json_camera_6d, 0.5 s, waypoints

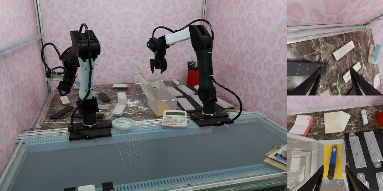R 86 -150 1543, -8 63 77, 99 -2 11, 51. L -450 -29 1362, -43 62 66, 8 -70 71, 66. Camera 520, 0 -95 -32
{"right": {"position": [0.086, -0.150, 1.543], "rotation": [-0.085, -0.778, 0.622, 0.993, -0.019, 0.113], "gripper": 0.051}, "left": {"position": [-0.450, -0.029, 1.362], "rotation": [-0.900, -0.357, -0.250, 0.081, -0.702, 0.708], "gripper": 0.066}}

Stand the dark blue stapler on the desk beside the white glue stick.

{"right": {"position": [0.073, -0.137, 1.527], "rotation": [-0.083, -0.705, 0.704, 0.996, -0.038, 0.079], "gripper": 0.050}, "left": {"position": [-0.448, -0.007, 1.284], "rotation": [-0.717, 0.187, -0.671, -0.669, -0.452, 0.590], "gripper": 0.066}}
